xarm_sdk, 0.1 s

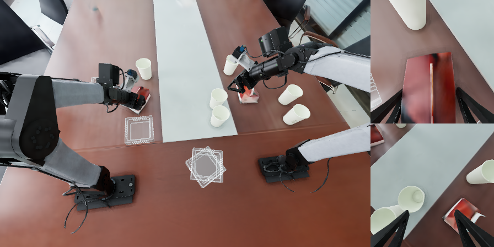R 341 -192 141, 40 36 -85, 66 -75 -1, 87. L 374 253 26, 48 -29 -83, -50 -86 1, 94. Camera -53 106 597, 43 -11 -89, -13 -99 6
right.set_servo_cartesian([341.4, -191.6, 140.9, -179.6, -32.3, 41.0])
right.set_gripper_position(784)
left.set_servo_cartesian([374.4, 253.4, 26.2, 179.2, -33.9, -29.9])
left.set_gripper_position(841)

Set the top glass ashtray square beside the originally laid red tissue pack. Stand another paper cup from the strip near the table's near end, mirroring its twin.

right.set_servo_cartesian([311.6, -182.9, 143.8, -180.4, -30.7, 43.6])
right.set_gripper_position(756)
left.set_servo_cartesian([377.3, 252.3, 77.9, 180.0, -35.4, -30.3])
left.set_gripper_position(850)
